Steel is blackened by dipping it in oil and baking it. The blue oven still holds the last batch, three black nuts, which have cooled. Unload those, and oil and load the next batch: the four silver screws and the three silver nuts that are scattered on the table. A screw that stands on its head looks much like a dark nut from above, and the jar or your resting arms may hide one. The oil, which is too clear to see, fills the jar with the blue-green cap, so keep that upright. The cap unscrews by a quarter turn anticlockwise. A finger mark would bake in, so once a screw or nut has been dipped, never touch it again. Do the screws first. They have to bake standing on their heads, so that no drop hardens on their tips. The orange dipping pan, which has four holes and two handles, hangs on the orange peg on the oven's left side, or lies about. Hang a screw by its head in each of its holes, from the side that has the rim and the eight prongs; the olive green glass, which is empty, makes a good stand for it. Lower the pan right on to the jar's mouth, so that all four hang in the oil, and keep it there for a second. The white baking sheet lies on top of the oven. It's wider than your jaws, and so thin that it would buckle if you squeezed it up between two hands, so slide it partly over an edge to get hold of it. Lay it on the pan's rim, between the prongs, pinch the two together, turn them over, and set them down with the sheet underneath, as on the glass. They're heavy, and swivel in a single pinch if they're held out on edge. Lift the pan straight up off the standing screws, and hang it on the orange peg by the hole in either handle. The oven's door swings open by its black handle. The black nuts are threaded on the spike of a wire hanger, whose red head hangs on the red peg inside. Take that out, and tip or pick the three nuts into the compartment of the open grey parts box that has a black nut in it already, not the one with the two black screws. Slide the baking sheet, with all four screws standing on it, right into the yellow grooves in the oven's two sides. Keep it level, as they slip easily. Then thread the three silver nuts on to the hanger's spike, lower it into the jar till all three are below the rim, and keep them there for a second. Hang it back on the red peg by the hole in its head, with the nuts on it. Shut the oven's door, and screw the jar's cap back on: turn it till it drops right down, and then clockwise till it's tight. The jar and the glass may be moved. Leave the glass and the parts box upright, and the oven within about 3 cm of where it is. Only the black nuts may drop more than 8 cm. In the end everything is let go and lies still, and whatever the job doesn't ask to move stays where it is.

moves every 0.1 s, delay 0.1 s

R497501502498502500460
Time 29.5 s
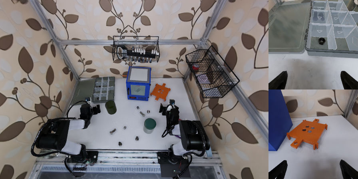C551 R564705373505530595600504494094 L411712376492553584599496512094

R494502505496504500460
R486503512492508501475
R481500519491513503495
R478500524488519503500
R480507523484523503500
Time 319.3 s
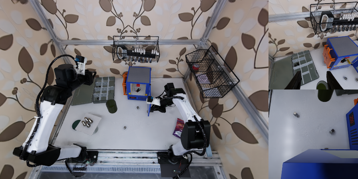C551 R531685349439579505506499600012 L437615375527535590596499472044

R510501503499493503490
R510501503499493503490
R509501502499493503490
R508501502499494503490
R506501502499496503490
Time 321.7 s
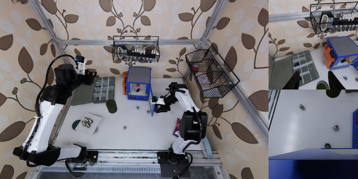C551 R538687350438579494493502600050 L437615375527535590596499472050

R496492499
R498492499
R499494499
R504492500
R508489500
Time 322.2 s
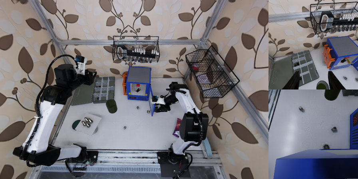C551 R537685350437578497494499600050 L437615375527535590596499472050

R513481502
R517476504502499500500
R514474509506498500500
R509477513509497500500
R501477519515496500500
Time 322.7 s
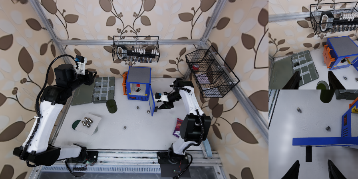C551 R542675353437578504494491599050 L437615375527535590596499472050

R496475525519496500500
R493471530524496500500
R491464533528496500500
R488457532530496500500
R487453530531496501500
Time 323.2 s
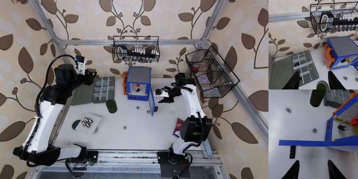C551 R540666362437575520491467594050 L437615375527535590596499472050

R491463524524497501500
R491463522523498501500
R490460522523498501500
R490463520521498501500
R489455518523497502500
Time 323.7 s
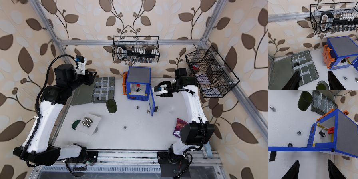C551 R537655368435567535489446584050 L437615375527535590596499472050

R489451517525497502500
R490455515523498502500
R489451513524498502500
R489448512525497502500
R490450512524498502500
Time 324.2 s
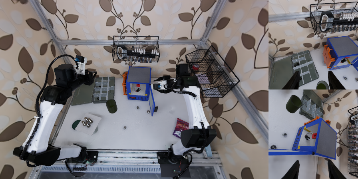C551 R533643371432557546488429570050 L437615375527535590596499472050

R487448510525497502500
R483447507525497502500
R485453507522497502500
R476462506520496502500
R468471506518496501500
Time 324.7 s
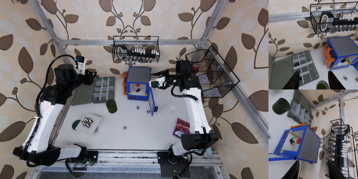C551 R527629373428544553486416552050 L437615375527535590596499472050

R470478507516497501500
R470489509513499500500
R471497511510501499500
R464500511510501499500
R473498512509502499500
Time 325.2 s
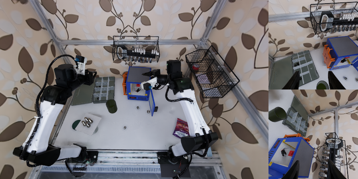C551 R510628369420539546481411542050 L437615375527535590596499472050

R475498512509504500500
R473498511510504500500
R464502507509502500500
R472497508509503501500
R474494508510504502500
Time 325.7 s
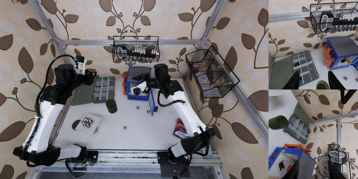C551 R496632366417539541478411539050 L437615375527535590596499472050

R471496507510504502500
R464499502509503502500
R472495505509504502500
R474494505509504503500
R472496503509504504500
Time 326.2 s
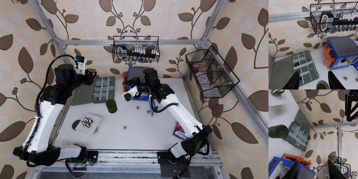C551 R485635361416538538476410536050 L437615375527535590596499472050

R464500497508503504500
R471497501508504504500
R473492501509505505500
R472493500509505506500
R466497493508503506500
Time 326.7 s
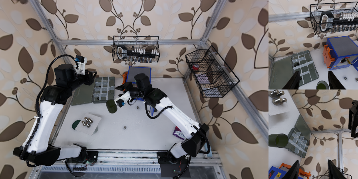C551 R472639353413537534474409533050 L437615375527535590596499472050

R473494497507504506500
R473494499508505507500 L504503500
R471497500508505508500 L507506501
R465502494508504508500 L509508502
R463507497509504508500 L515515504501498500500
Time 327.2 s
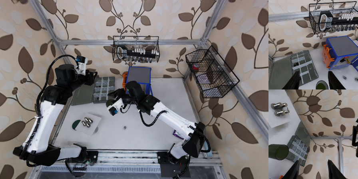C551 R461644343411535529474408530050 L439616375528536589596499471050

R464512503510505509500 L519518506503497500500
R465515508511506510500 L522519506504496499500
R467517510512506511500 L522516508506494499500
R468515510513506512500 L523512508507493498500
R469514510514506513500 L524513509508493498500
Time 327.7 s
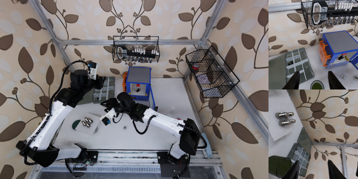C551 R450658338409532527474407525050 L451628377528537588595500470050

R476503512513506513500 L515508508507493497500
R480503508514506513500 L515511511506493498500
R482504504514506514500 L519514512506493498500
R480512499515505514500 L527522512506493498500
R483507502513505512500 L520520510504494499500
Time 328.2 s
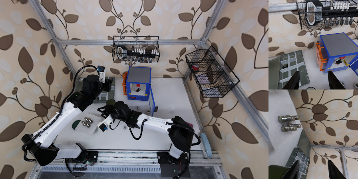C551 R443671335407525527479404519050 L461634379526532591596501473050

R487507501513506513500 L518518510504493499500
R491503499514506515500 L519515510506493498500
R492510493514506515500 L525520510506493498500
R493505497512506513500 L520520508504495499500
R497502495512506514500 L519520509504494499500
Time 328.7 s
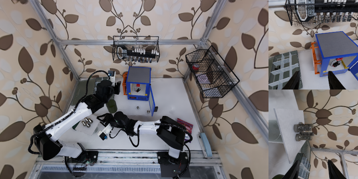C551 R440683329406521527482402512050 L471643381523530593597502475050

R500498493513507517500 L519517509505494498500
R503506487513506517500 L526521508505494498500
R502503492511506515500 L520520507503495499500
R501488503510507514500 L519522507503494499500
R499472511509508514500 L520522507504493498500
